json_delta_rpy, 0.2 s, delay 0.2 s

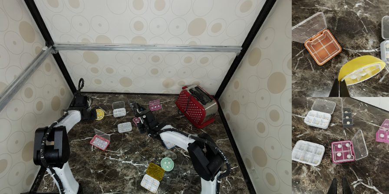R 412 15 108, 64 34 -69, 48 -88 1, 11. L 465 343 86, 51 0 -86, 19 -98 11, 3. Camera -89 -8 900, 67 0 -74, 2 -100 1

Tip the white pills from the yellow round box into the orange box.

{"left": {"position": {"x": 4.6, "y": 8.5, "z": -2.1}, "rotation": {"roll": 0.5, "pitch": -1.6, "yaw": 0.4}, "grip": 0.00}}
